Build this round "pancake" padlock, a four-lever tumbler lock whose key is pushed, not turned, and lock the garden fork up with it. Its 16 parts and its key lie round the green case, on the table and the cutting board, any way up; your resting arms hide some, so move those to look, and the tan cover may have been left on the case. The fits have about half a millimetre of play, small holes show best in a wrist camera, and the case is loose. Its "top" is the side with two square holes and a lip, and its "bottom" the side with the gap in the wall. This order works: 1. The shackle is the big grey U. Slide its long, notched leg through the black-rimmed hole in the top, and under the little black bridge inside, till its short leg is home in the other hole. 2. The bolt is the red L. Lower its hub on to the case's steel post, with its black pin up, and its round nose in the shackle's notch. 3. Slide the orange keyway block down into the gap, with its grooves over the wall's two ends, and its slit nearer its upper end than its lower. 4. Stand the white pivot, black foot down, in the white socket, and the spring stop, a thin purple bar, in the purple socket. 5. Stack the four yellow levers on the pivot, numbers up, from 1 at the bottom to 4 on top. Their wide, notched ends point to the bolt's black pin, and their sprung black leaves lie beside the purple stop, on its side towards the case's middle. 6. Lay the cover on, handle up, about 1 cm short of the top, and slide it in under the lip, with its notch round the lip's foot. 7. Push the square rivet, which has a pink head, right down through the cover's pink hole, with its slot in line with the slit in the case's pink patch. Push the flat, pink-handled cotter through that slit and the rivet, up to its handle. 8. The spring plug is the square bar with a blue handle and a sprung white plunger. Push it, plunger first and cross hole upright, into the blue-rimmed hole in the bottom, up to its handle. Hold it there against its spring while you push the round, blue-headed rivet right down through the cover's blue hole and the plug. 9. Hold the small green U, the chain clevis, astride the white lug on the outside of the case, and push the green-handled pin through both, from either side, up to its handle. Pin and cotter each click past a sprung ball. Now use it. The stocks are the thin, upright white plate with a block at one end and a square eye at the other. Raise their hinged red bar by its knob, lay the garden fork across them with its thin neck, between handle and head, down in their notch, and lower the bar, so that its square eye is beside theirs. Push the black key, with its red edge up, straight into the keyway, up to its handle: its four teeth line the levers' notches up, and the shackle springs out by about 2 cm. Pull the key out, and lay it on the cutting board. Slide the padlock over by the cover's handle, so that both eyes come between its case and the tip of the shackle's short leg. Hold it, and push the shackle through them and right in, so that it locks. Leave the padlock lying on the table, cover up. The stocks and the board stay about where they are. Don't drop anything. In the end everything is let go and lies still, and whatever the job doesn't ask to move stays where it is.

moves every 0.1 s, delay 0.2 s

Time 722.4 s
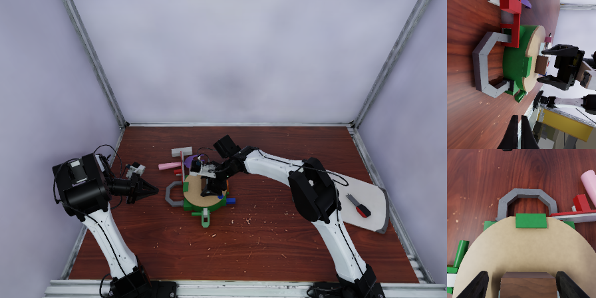C550 R475700376430572500496496600067 L438693368589543514542410512005

R499502500
R499503499
R500503499
R500504499
R500504498
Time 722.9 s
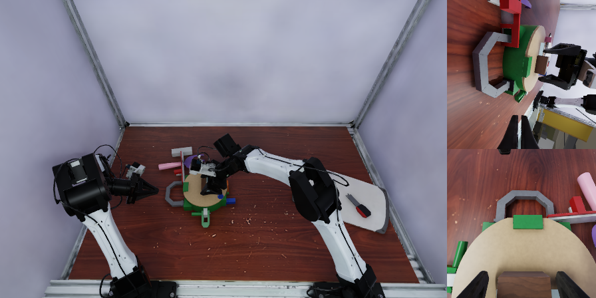C550 R474699377430572501497496600067 L438693368589543514542410512005

R500502499
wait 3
R505495500
R511490501
R520481502
R527471501
